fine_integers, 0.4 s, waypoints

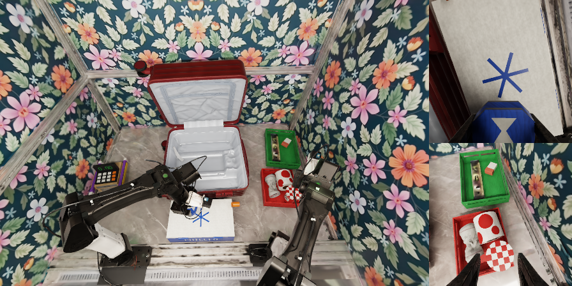R 236 -430 221, 66 -24 -71, -34 -94 1, 44. L 145 31 150, -7 -27 -96, -97 26 0, 56. Camera -135 -72 897, 64 0 -77, -2 -100 -2
23563,-42991,22084,27447,-4745,11275,4371,14525,3073,15008,17653,-23059,2540,5570

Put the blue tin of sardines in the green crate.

23567,-42993,22098,27444,-4745,11280,4365,12489,624,13898,18395,-21982,3366,1487
